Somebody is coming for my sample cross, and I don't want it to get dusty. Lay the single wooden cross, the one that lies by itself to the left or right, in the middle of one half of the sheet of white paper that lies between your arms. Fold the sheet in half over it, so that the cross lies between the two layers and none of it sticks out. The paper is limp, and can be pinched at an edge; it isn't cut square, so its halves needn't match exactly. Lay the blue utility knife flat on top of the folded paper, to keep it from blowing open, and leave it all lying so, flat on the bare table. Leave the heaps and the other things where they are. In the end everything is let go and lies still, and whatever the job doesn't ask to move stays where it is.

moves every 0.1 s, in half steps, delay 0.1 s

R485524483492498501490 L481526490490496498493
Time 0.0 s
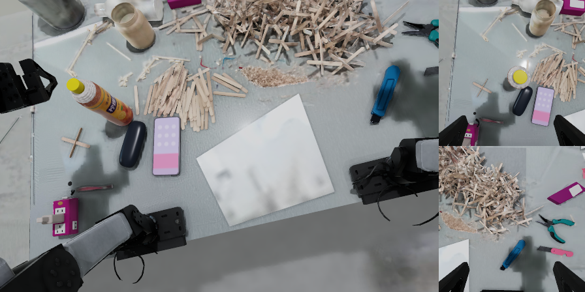C576 R574606338486589543596502527095 L403603298487587547597502523095

R468548466484498501490 L463552481480492498493
R446578439471498501479 L435586468469486494484
R431590422467498502484 L416608460461484493487
R429592412465502500477 L409620465457484488481
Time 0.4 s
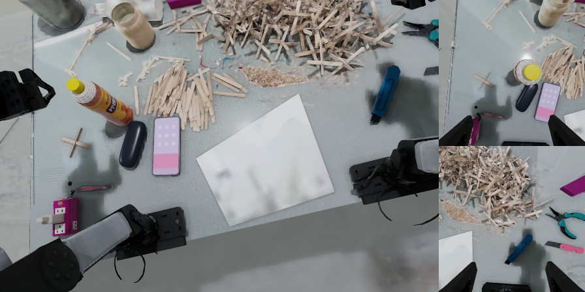C576 R568615333484593533595505531074 L397612295488592537596501529080

R429594410466506498484 L411624474458488486488
R431594412467510492476 L419628487459488480484
R434596415468512488484 L426632493460488476489
R438598417471514482485 L435636498467488482494
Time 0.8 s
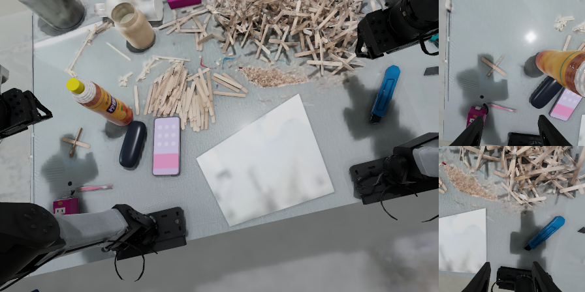C576 R552634316486599510593509535040 L380636291497599511592499540055

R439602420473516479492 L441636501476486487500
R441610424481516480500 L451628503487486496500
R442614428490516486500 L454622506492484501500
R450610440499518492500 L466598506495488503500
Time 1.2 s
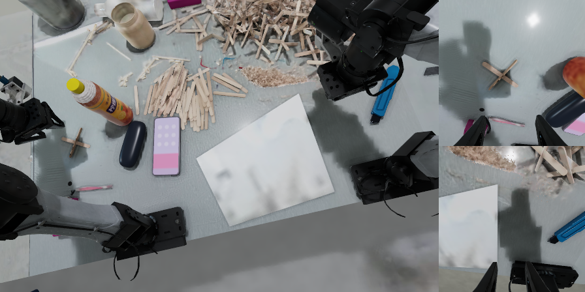C576 R542649303495600498594505535032 L373656292502600501589498545055

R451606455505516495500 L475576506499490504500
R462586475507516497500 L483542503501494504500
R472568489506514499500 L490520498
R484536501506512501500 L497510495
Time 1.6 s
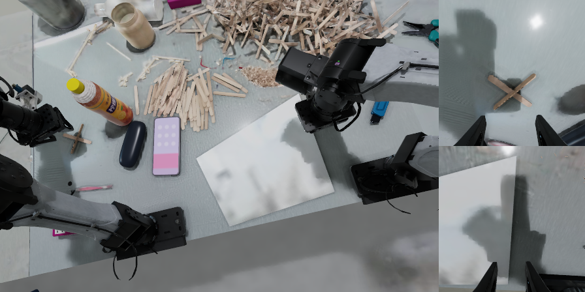C576 R536666294499600496594502533032 L369667294500600501588500548055

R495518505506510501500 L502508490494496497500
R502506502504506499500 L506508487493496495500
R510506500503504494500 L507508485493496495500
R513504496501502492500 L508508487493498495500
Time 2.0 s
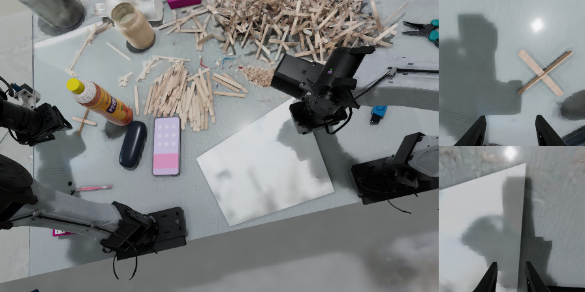C576 R532668295495600499596505529032 L368667294499600502587500548055

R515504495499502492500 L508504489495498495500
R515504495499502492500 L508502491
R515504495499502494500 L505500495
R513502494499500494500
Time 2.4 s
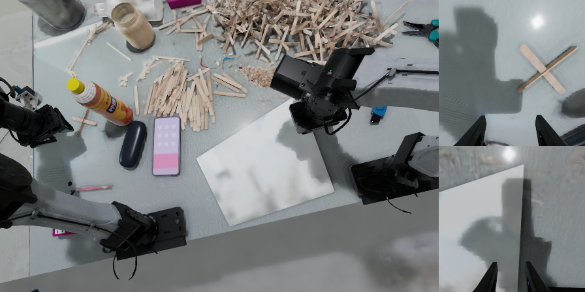C576 R533669295497600500596503528032 L369668293500600500587500549055

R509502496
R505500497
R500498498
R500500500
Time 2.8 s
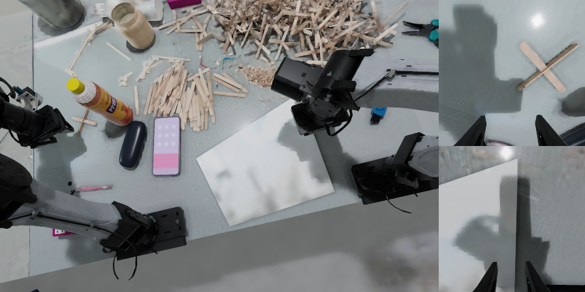C576 R534669294499600499596501528032 L369668292501600499587500549055

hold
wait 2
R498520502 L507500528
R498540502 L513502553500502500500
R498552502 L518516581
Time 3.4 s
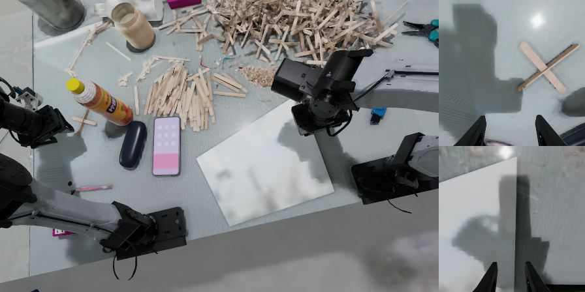C576 R535670294500600499596500528032 L369668293501600499587500550055

R493552505 L523526598502504502500
R484540509502500509500 L516540568
R482534511504500509500 L505550538
R482520511504500509500 L495542517505496505500
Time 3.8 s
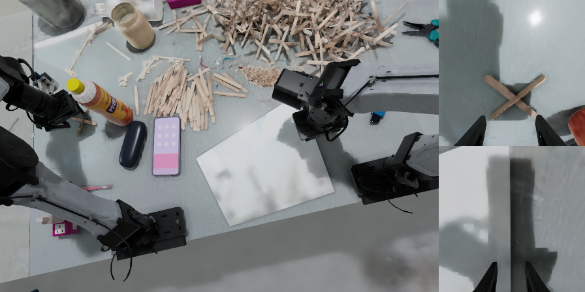C576 R537678293502600497596498528032 L374674305502600497588499547055

R484510509502500509500 L492540511506498503500
R486510508503500507500 L492526509
R488510508503500507500 L492516509
R488508508503500507494 L495506507
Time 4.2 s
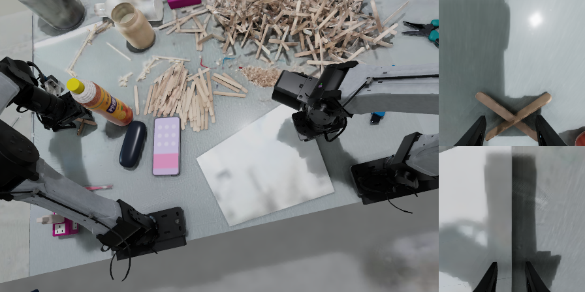C576 R536679293502600498596499528032 L373679306502600498588500548055

R488508508503500507494 L497504506
R491508506503500505488 L499504504502500502494
R495508507504500503488 L500504502502500502494
R496506509504500501488 L500504502502500502488
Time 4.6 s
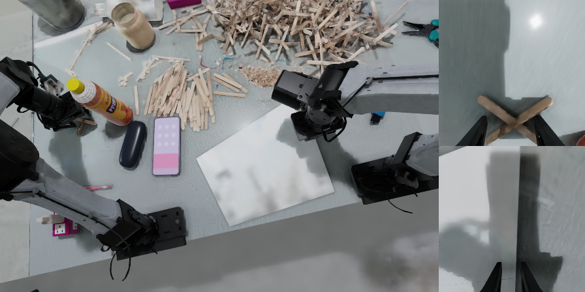C576 R535679292499600496596502528020 L373680306501600499588500548051

R502506511504500499491 L500500502502500500488
R502506511504500499492 L502500502502500500488
R499506508504500501494 L504500503500500498488
R497506508504500501495 L504500503500500498488
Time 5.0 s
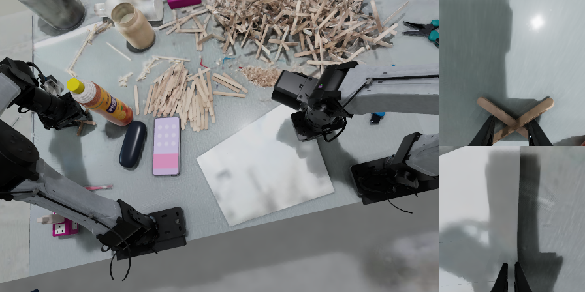C576 R535679293500600497596501528009 L372680306499600499588501548034

R497506508504500501495 L504500501500500498488
R497506508504500501495 L504500501500500498488
R497506508504500501504 L502500500500500498488
R497506508 L504500501500500498494
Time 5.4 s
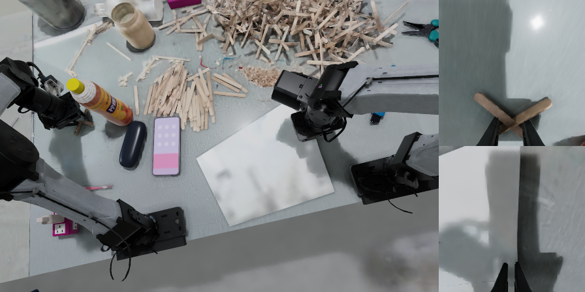C576 R535679293500600497596501528008 L372680306499600499588501548026

R498506510 L502498500500500498494
R498506510 L504500501500500498494
R496506509 L502500500500500498504
R497506508
R497502504501500506500 L499462492500506498500
R500498500500500510500 L495424481500514498500
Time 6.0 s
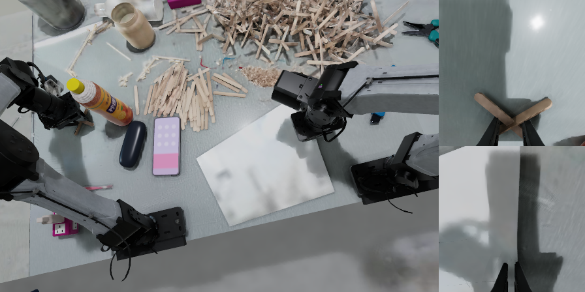C576 R535679293500600497596501528009 L373680306500600499588501548026

R500498500497500516500 L489374457500536500500
R498496500494500519500 L479330439503556505500
R496496501492500519500 L492310423506570509500
R496494501493498517500 L512314411504580509500
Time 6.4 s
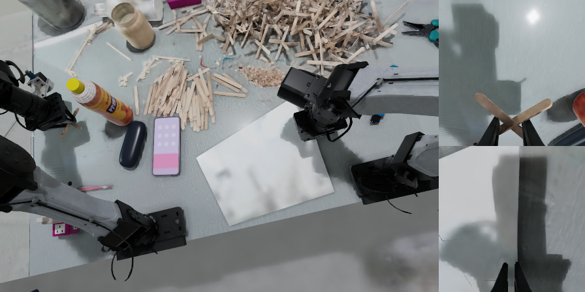C576 R535679293493600496596508527009 L371665301502600500594498535026

R496494501496496513500 L562342408503586515500
R496494501497496514500 L593364413507588520500
R496494501498498510500 L631404426507588520500
R496494501499498508500 L655436443505588517500
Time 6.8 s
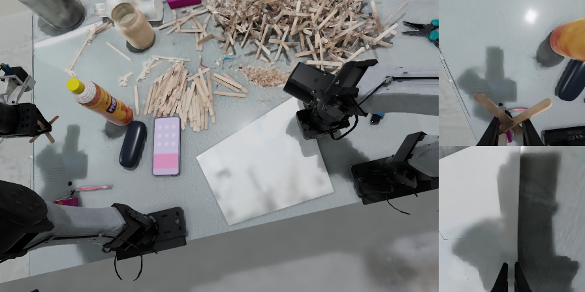C576 R535679293488599494595513527009 L380640288496600507600505498026

R496496501 L666474461500586510500
R496496501 L662496469497580506500
R496496499 L659510476493576503500
R496496499 L657518478492572501500
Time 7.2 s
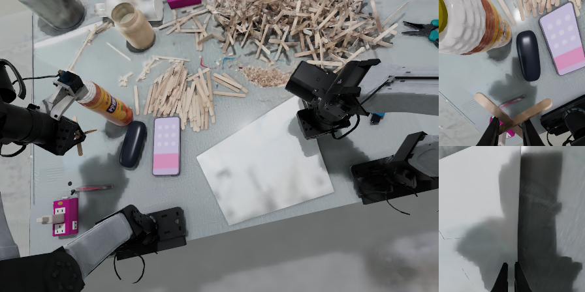C576 R535679293487599493595515527009 L413636282498599511585508447026

R498496500 L654526479489568502500
R498496502 L650532479489564502500
L648540480489560504500
L645544484491558506500
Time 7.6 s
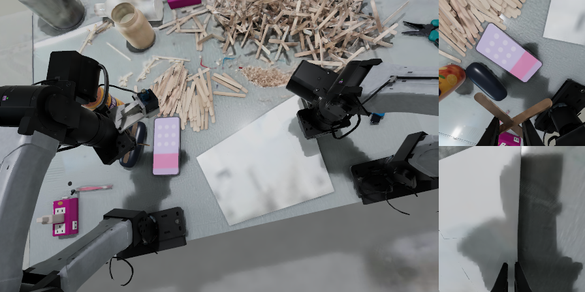C576 R535679293486599493595516528009 L438640278502600503557502418026

L647554488497558506500
L646558490503558505500
L645564488508558499500
L647568488511560498500
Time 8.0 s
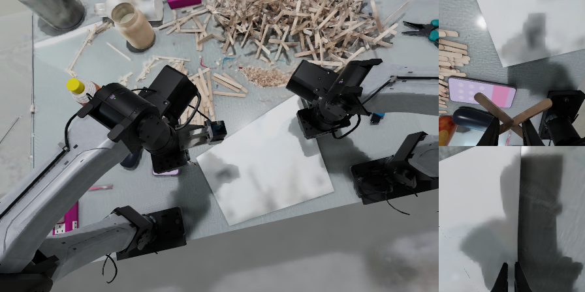C576 R535679293486599493595516528009 L464650272498600495521495402026

L641582485511560496500
L635594482512562492500
L603598490512548490500
L576598498512536490500
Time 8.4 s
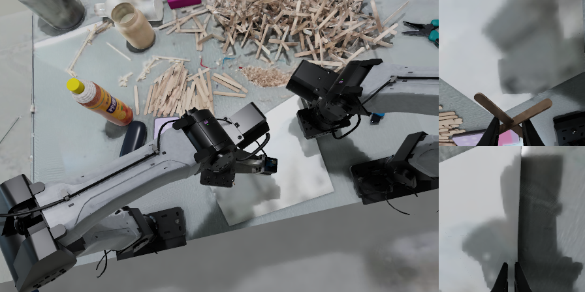C576 R535679293485599493595516528009 L486667264495600495483494402026

L549576511512520490500
L533556518512510490500
L525528521512506490500
L519510518510506492500
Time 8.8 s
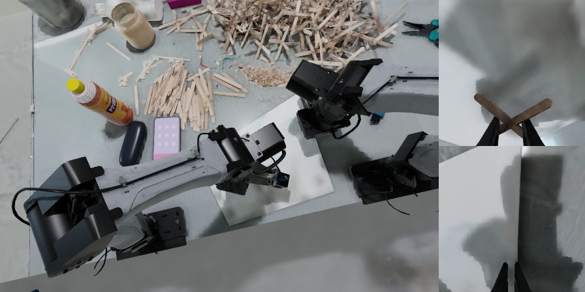C576 R535679293485599493595516528009 L490678264496600496478495403026

L516502515509504494500
L510500512507504497500
L506500509506504499523
L502500509506504499523
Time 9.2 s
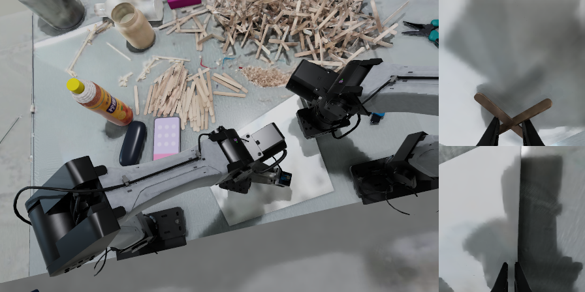C576 R535679293485599493595516528009 L492678265499600497477497403030

L503498507506504499515
L501498506
L499498504
L497498504
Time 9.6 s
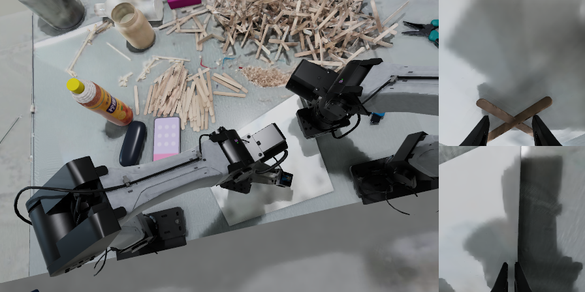C576 R535679293485599493595516528009 L492679266500600499475499403048

hold
hold
hold
hold
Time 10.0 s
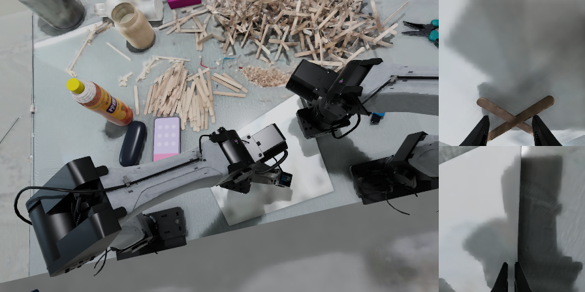C576 R535679293485599493595516528009 L492679266499600500475500403048

hold
L500462500
L498426502
L459394513500480498500
L422380524500460498500
R513468506503500496500 L373396530498438502500
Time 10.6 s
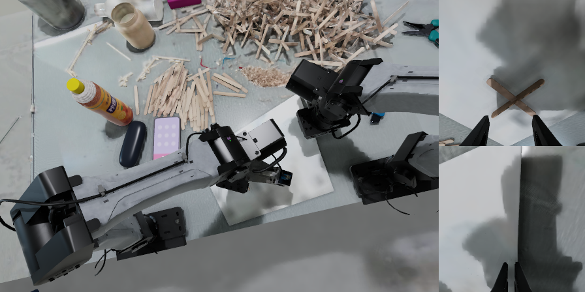C576 R535679293485599493595516528009 L490669267501600502478502402048

R524436513504498491500 L351416528493426507500
R522396512507496485500 L340444521490422508500
R522376504508492479500 L334462516488420508500
R496384479505488472500 L333480514489420506500
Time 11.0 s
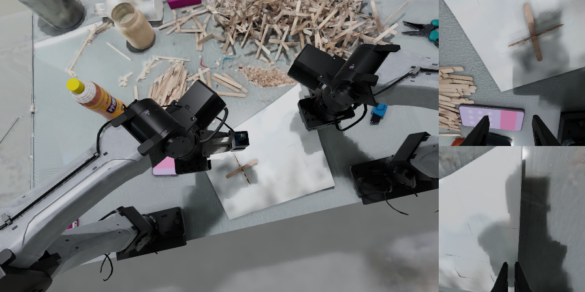C576 R534663297485599498595515528009 L464654276502600504523503403048

R473396458502486468500 L336486517489422504500
R443422443499486469500 L350490517491430502500
R429444444499490473500 L362490520492436501500
R415470444498492479500 L397488516494454501500
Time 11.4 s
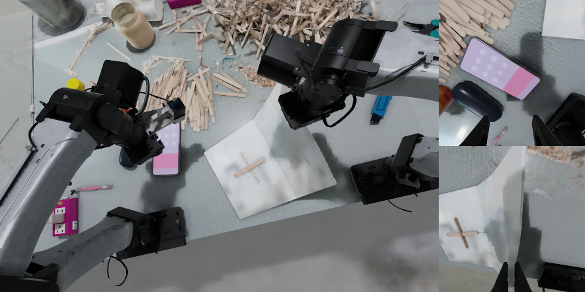C576 R523647292491600499592509538009 L440652281500600502560501420048

R402486446499492484500 L424484517496466499500
R394510444501492486500 L463486514498486500500
R388528445502490488500 L484490507
R390554447502490490500 L497492504
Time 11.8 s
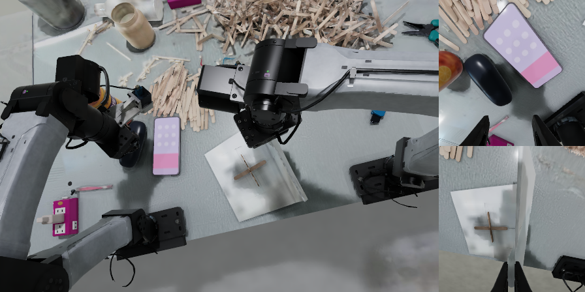C576 R504643282495600498589506546009 L428651283499600500574501433048

R391572450504490491500 L499494504
R398594455503492492500 L499492504
R400606457505492497500 L499492506
R420604469504494501500 L499494504
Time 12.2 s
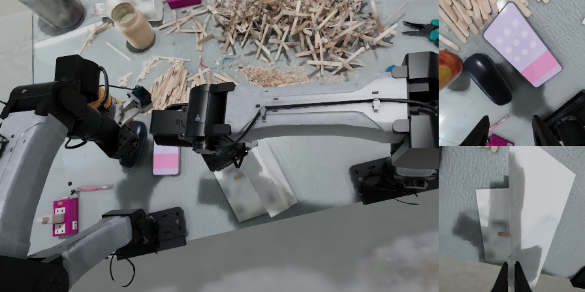C576 R487654274500600497586502552009 L428651283499600500574500433048

R435596478504496503500
R450580485505498505500
R457572488505498505500
R466566488
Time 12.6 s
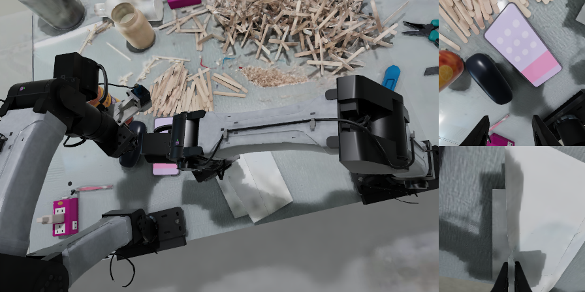C576 R478667270500600497584502554009 L428650283499600499574500433048

R474568489
R483554493
R493544495
R499534496
